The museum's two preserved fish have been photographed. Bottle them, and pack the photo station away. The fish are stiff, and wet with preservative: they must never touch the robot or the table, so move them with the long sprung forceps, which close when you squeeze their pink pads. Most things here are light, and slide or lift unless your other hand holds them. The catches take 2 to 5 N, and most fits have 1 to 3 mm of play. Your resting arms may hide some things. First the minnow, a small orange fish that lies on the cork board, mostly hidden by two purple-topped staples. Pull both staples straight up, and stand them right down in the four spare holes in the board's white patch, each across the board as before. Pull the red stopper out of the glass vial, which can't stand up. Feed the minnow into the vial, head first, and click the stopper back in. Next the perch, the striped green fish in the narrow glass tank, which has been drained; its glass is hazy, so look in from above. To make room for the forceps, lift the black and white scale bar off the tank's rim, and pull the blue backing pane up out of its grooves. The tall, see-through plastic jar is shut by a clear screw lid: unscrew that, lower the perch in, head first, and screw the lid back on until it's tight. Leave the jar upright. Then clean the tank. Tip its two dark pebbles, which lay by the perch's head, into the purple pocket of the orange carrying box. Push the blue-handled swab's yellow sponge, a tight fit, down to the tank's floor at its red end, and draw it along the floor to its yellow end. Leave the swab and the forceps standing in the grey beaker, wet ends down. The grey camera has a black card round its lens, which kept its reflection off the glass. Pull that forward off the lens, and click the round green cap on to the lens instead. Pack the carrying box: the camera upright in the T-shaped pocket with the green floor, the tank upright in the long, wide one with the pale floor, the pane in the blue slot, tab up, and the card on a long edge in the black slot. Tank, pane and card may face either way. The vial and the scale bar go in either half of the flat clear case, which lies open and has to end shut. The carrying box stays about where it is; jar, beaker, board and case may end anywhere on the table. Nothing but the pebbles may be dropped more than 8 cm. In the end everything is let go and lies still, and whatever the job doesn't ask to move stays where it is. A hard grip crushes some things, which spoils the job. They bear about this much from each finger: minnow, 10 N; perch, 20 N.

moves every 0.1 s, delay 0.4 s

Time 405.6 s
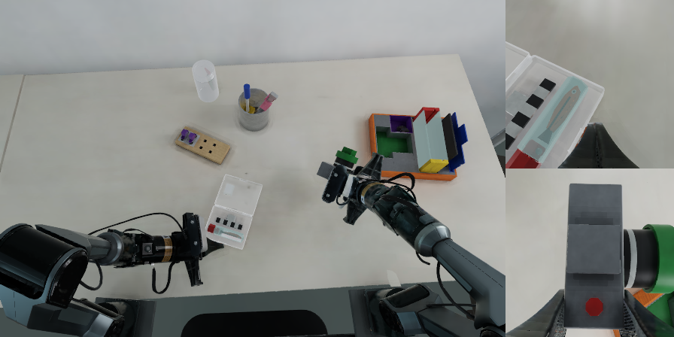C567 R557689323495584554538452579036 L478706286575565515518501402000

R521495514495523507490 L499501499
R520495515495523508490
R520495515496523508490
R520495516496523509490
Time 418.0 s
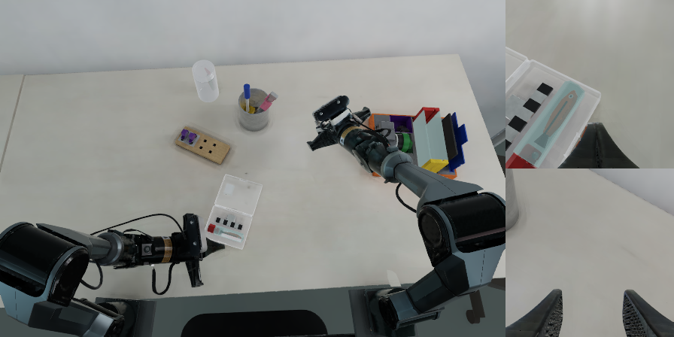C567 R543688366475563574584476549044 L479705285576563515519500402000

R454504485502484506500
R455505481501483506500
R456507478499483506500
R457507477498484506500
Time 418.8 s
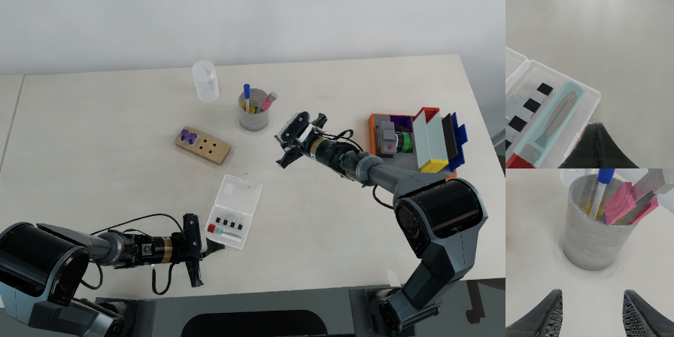C567 R516692357445556562564480574044 L479705285576563515519500402000

R467511467495485505500
R470509469495486505500
R478506476496489504500
R483507480496491503500
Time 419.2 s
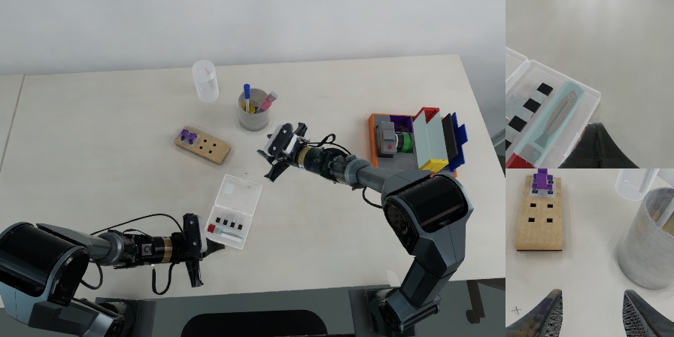C567 R504696349433556549551486585044 L479705285576563515519500402000

R486507482496493503500
R487507484496494503500
R489505486497494503500
R491504488497495502500
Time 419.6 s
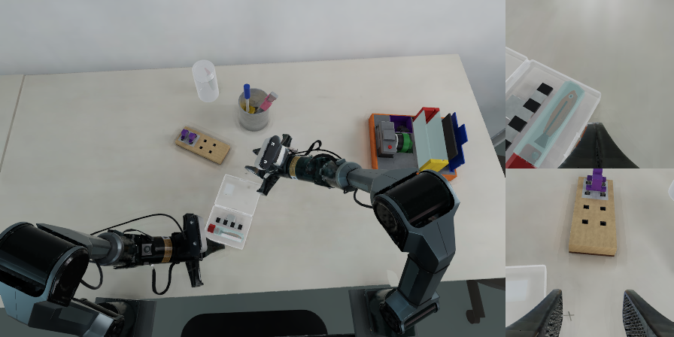C567 R496700340425556536539492592044 L479705285576563515519500402000

R492503489498496502500
R492502490498496502500
R491502490498496503500
R492502490498496502500
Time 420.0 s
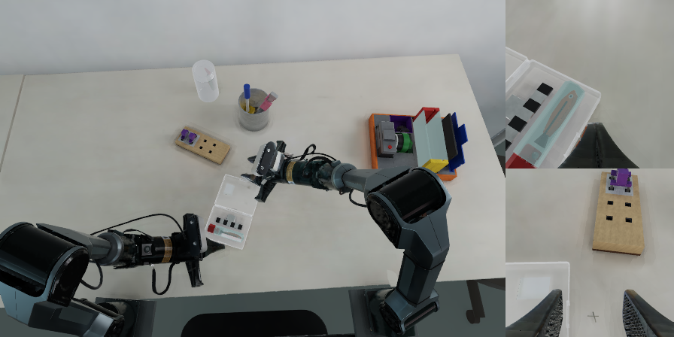C567 R493703336423556530534496594044 L479705285576563515519500402000

R493500492499497502500
R494499495499498502500
R495498497
R496497497
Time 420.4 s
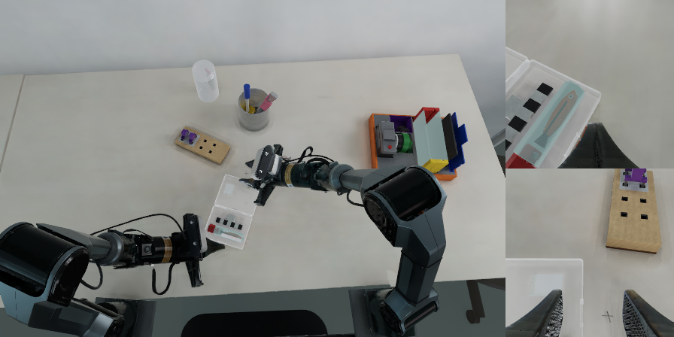C567 R492705333422557526530498595044 L479705285576563515519500402000

R496496498
R496496498
R497496498
R498497499
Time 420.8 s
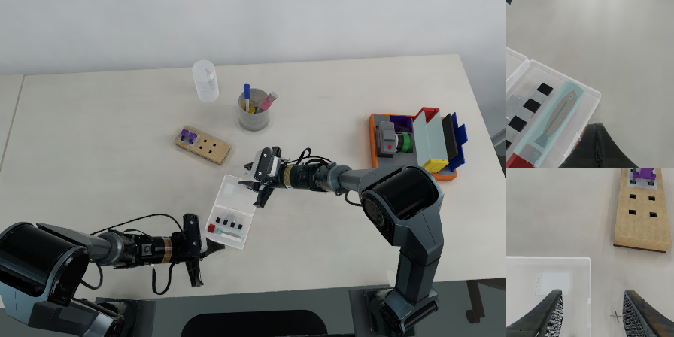C567 R491705332422557524529499596044 L479705285576563515519500402000

R499498500
hold
hold
R500507501
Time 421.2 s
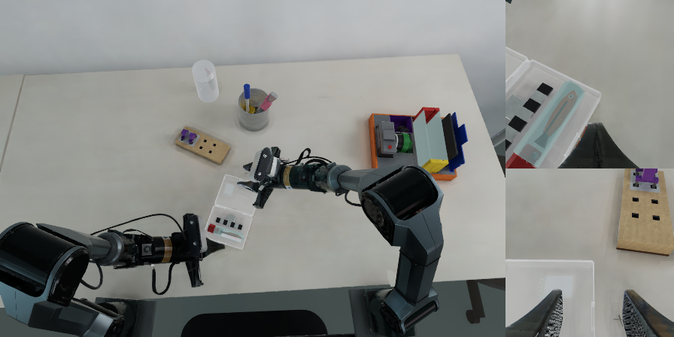C567 R491705332421556523529500596044 L479705285576563515519500402000

R501515501501501500500
R501517501
R501516501
R502514500
R502513499
